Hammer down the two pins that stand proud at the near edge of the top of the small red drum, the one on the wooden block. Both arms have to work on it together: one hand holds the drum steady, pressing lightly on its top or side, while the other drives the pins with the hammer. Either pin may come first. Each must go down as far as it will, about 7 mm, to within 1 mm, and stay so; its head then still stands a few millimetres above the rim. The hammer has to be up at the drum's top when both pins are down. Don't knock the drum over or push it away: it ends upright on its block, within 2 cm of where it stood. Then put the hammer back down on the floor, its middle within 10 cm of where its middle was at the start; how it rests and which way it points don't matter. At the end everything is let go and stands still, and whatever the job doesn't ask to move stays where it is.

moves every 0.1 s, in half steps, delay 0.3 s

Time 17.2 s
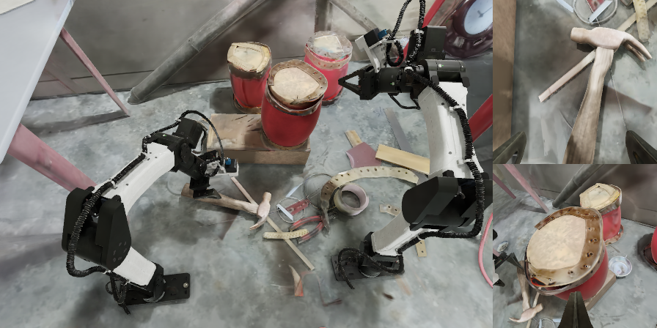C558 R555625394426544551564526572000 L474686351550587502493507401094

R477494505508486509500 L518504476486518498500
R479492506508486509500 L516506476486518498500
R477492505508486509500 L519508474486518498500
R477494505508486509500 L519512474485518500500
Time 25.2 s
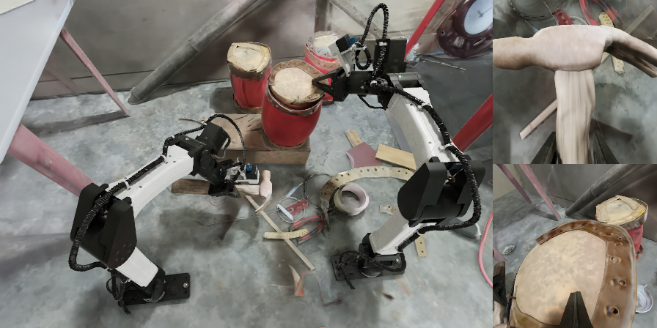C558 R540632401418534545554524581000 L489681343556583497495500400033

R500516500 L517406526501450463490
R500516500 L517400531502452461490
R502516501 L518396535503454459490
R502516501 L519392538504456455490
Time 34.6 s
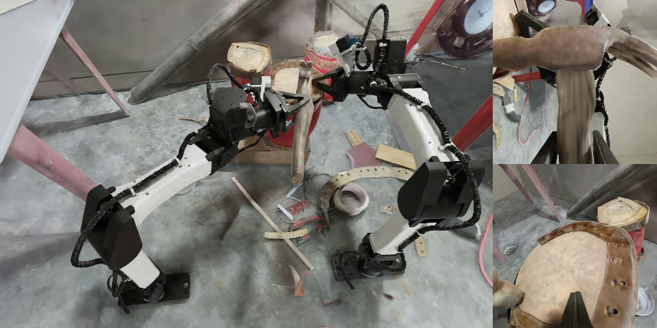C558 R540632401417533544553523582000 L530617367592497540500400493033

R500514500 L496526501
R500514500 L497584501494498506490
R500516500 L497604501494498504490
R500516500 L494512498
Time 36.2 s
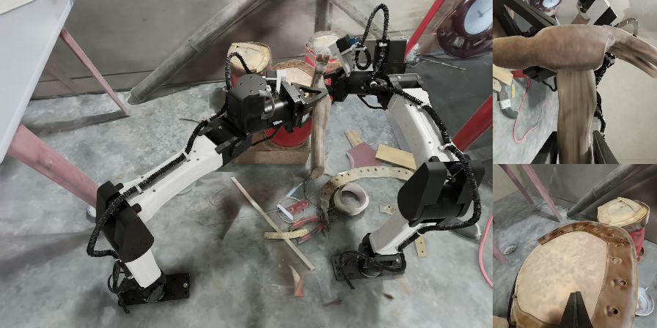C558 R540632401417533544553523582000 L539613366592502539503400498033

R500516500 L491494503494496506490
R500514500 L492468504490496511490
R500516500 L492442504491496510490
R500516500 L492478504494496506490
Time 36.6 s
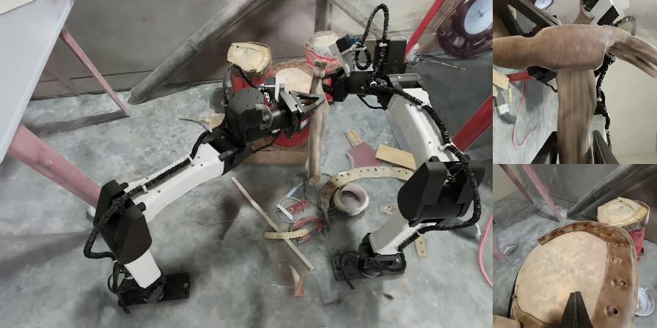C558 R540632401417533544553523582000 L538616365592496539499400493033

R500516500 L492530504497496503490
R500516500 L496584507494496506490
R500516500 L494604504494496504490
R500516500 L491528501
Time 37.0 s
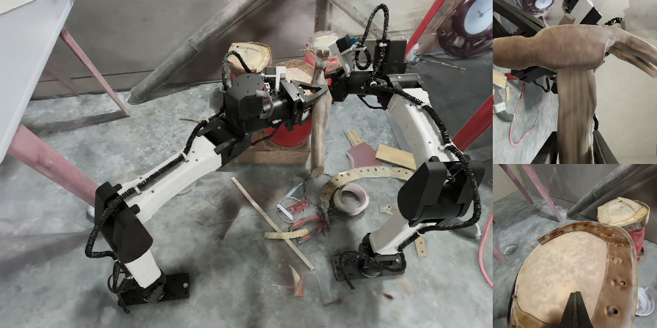C558 R540632401417533544553523582000 L538610365592499539501400495033

R500516500 L491492503492496506490
R500516500 L492464504489496509490
R500514500 L492440504489496509490
R500516500 L492478504494496504490
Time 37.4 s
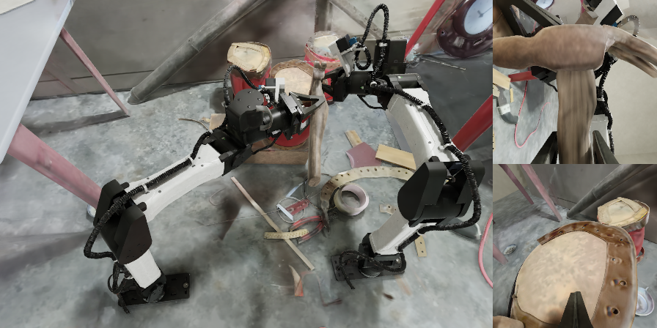C558 R540632401417533544553523582000 L538617365592497539500400493033

R500514500 L492530504497496503490
R500516500 L494586506494496506490
R500514500 L494602504494496504490
R500514500 L491510503
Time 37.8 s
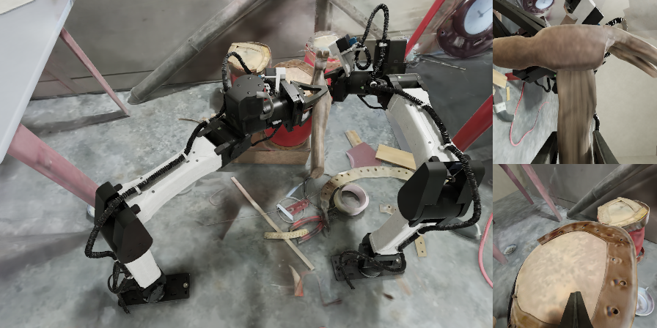C558 R540632401417533544553523582000 L538611365592499539501400495033

R500514500 L491458503492496506490
R500514500 L477454493489496509490
R500514500 L464454480492496506490
R500514500 L450472467496496505490
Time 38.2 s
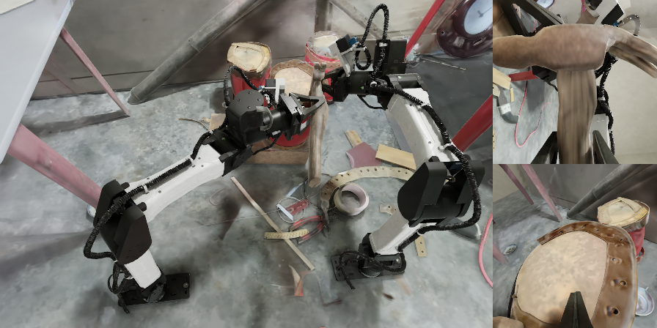C558 R540632401417533544552523582000 L538617365592498539501400494033

R500514500 L439474455496496505490
R500516500 L441466456
R500514500 L443458456
R500514500 L448460460504498495490
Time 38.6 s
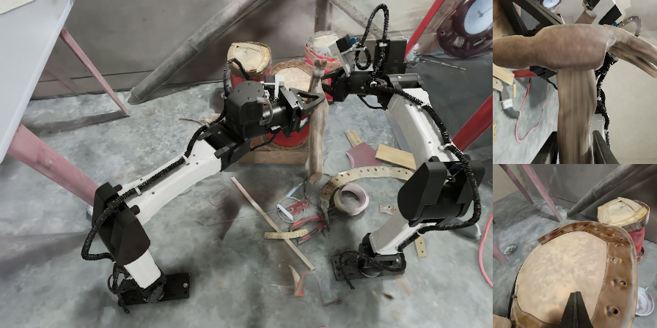C558 R540632401417533544552523582000 L536615363592504539505400499033

R500514500 L451474463
R500514500 L457480469
R500514500 L460480473
R500514500 L462480473
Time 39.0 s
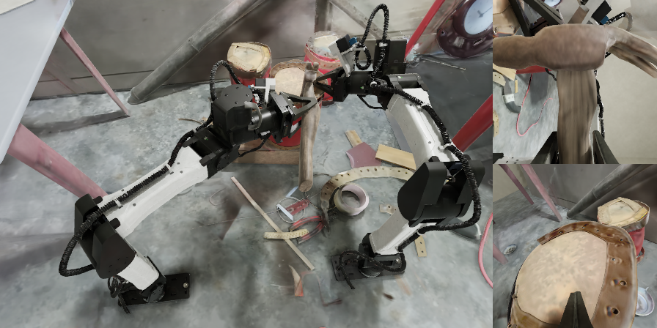C558 R540632401417533544552523582000 L531612358592503539504400498033

R500516500 L462478473
R500516500 L462476475
R500516500 L462476475
R500514500 L463478478
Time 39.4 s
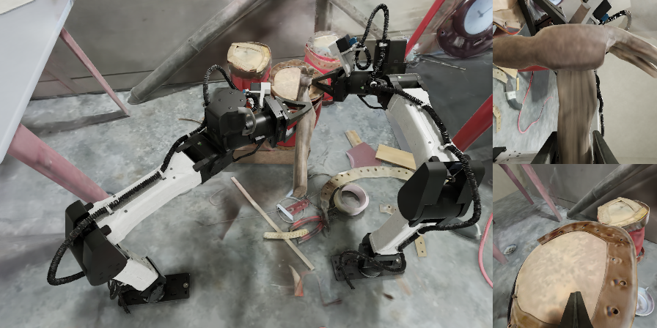C558 R540632401417533544552523582000 L529613356592503539504400499033

R500514500 L468482481
R500514500 L473482485
R500516500 L476484488
R500514500 L476484488
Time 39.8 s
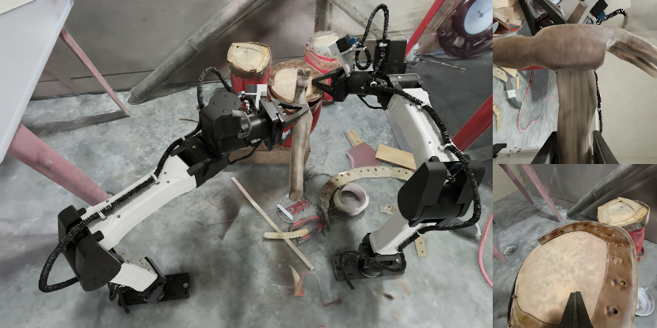C558 R540632401417533544552523582000 L527612354592503539504400498033

R500514500 L476484488
R500514500 L478484491
R500514500 L485486493
R500514500 L494494498
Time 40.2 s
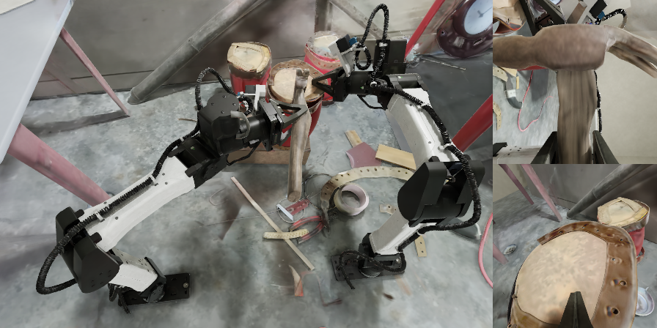C558 R540632401417533544552523582000 L525611353592503539504400498033

R500514500 L502506501
R500516500 L505512504
R500516500 L505510504
R500514500 L505510504
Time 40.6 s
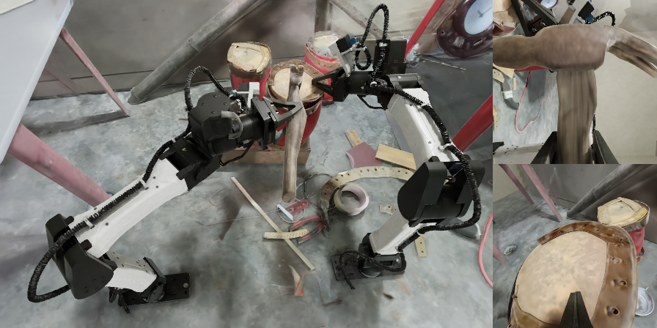C558 R540632401417533544552523582000 L523608352592500540502400497033

R500514500 L505508504
R500514500 L503508503
R500514500 L503508503
R500514500 L503508503
R500516500 L503506503
R500514500 L503506503
R500516500 L503506503
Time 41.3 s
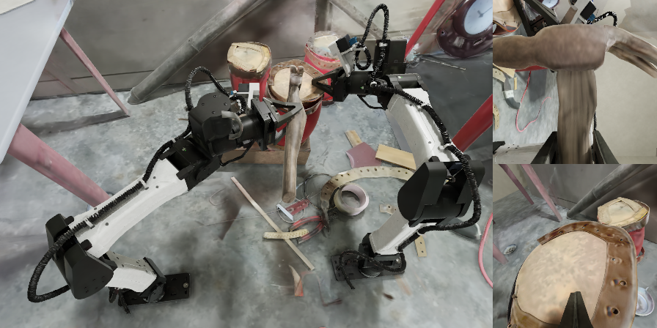C558 R540632401417533544552523582000 L523609352592501540502400497033

R500502500 L490508499507498511490
R500486500 L476512496512498521490
R509470490 L461524492521500532490
R517452480 L446524485530502539490
R533448462 L441522475535506541490
R544440449511502499500 L443520463539512542490
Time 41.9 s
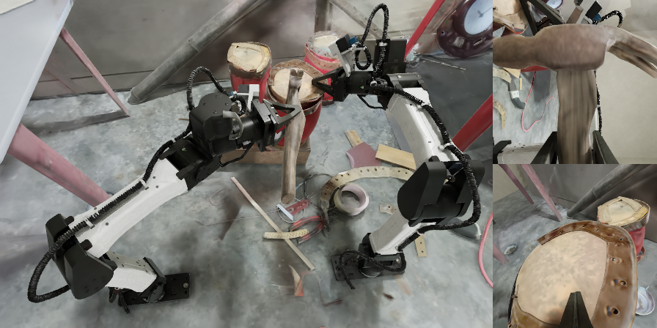C558 R540632401417535543553526581000 L522613353591508541511401496033

R548438436517500499500 L451528457538518544490
R553436420519498500500 L457542459538522546490
R541428417529492501500 L462556462535524547490
R531418416535488501500 L465566466533526548490
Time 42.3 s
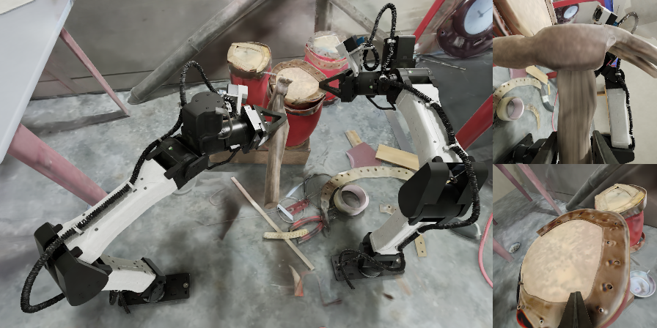C558 R548634397419541543557535574000 L513618353588521543531407482033

R522420425537486501540 L467566464532528546490
R515424433537486501540 L468562462532532546490
R501428452537486501540 L469560461532534544490
R490428467539486502540 L470558461531536541490
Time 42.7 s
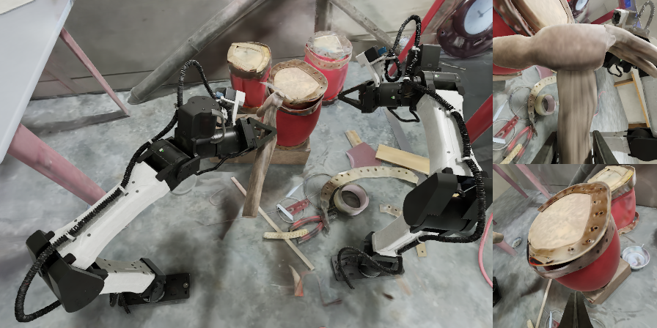C558 R558633387421543543559537571015 L508629351584536541550420467033

R482428477540488500540 L473562460529540541490
R482426484540490500527 L473566460525542540490
R483426486540490500511 L476568459523546539490
R483426486540490500500 L476574459519548540490
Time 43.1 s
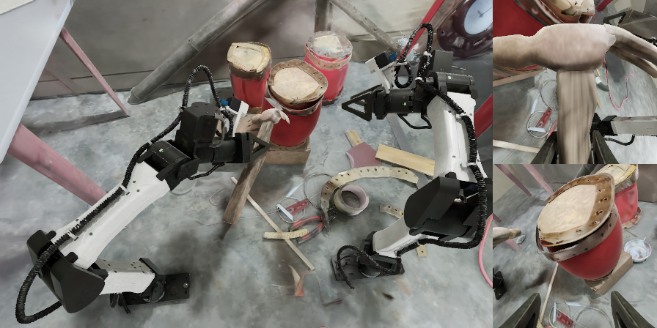C558 R560633382420543541558538572082 L504640350579549537561438451033

R487432489538492500500 L478580457517550539490
R490446499532494500500 L480588458512552540490
R495464509524496497500 L482598458509552538490
R501480517516498497500 L482604458502554539490
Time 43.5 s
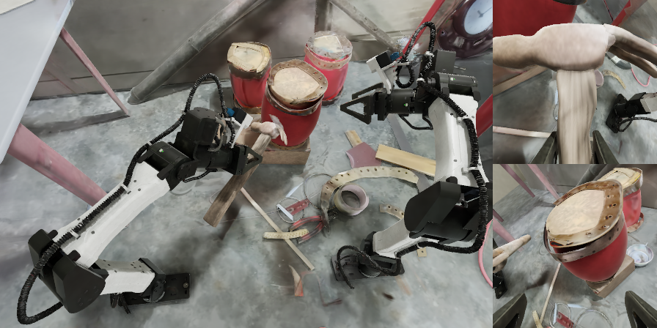C558 R559629380418539542555534576093 L500647348575558532561458433033

R503490516509500497500 L481606456501556536490
R502498513 L479604453497558535490
R503506509 L479602449496560532490
R502508507 L477600446493562529490
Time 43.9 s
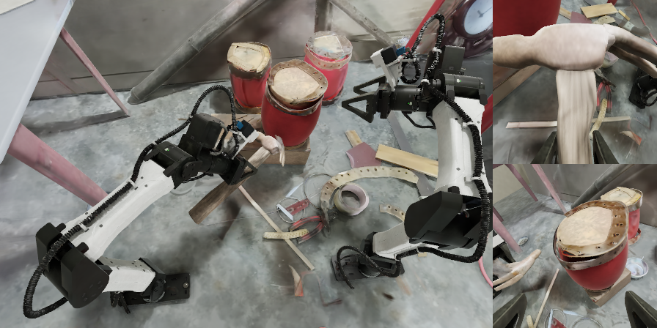C558 R558623380418535545554525580093 L497659347568569524553476419033

R502508507 L477600442490564526490
R501508504 L476600438486564525490
R501506503 L475600433483564522490
R500504500 L473598428479566519490
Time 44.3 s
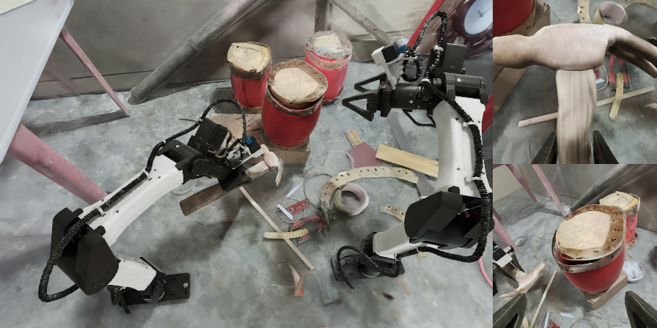C558 R559623380418535545554524580093 L494671346561578515535490407033

L472596424476566517490
L471592421472566514490
L470590417469566511490
L467588412463566509490
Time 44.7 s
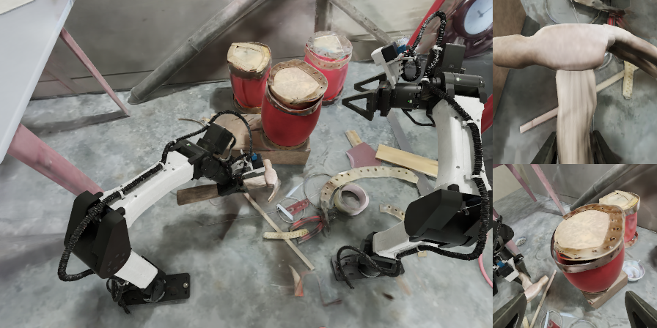C558 R559624381418535545554525580093 L492684346554584503511497401033

L466588409462558507490
L465586407459550504490
L467576407460536502490
L471568413460522500490
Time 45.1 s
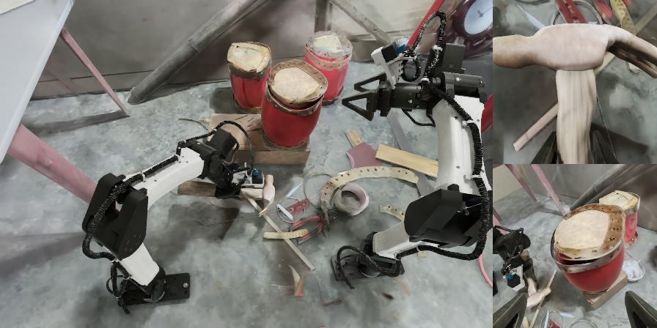C558 R559624381418535545554525580093 L490697345547588491483499401033

L479556420463514499490
L484546426463508497490
L487530429463506497490
L487518429461504498490
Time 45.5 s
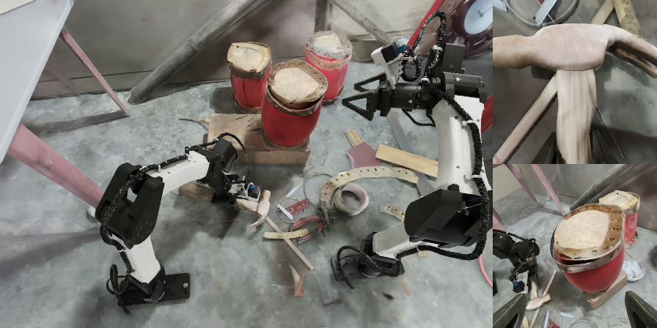C558 R559624381418535545555525580093 L487708342543589483471496404033

L488510427460504500522
L487510422458504499522
L485510422458504501519
L477514421458504506500
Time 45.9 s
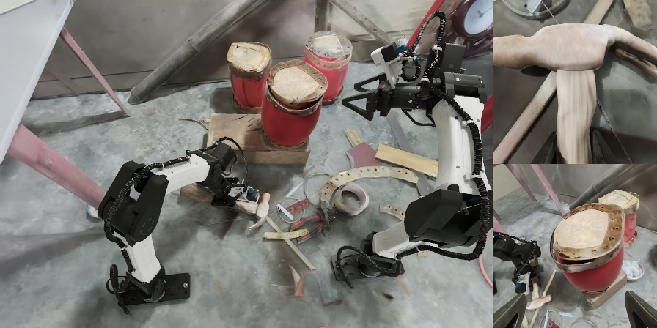C558 R559624381418535545555524580093 L487711343544588485470499405034

L472516424461504511500
L468518429462502513500
L465500432465502516500
L466478441469500517500
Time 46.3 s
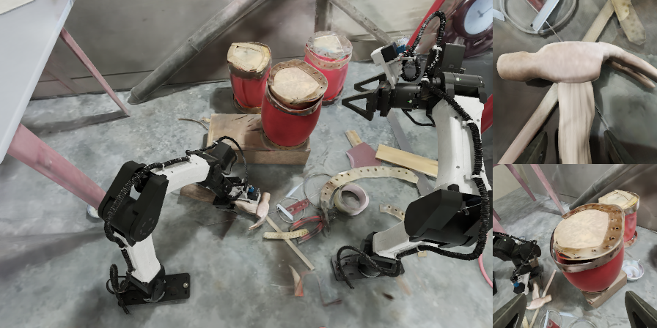C558 R559624381418535545555524580093 L490710342550585482468498405053

L470450455476500515500
L470428461479500514500
L469408471481500513531
L470398476484500512531
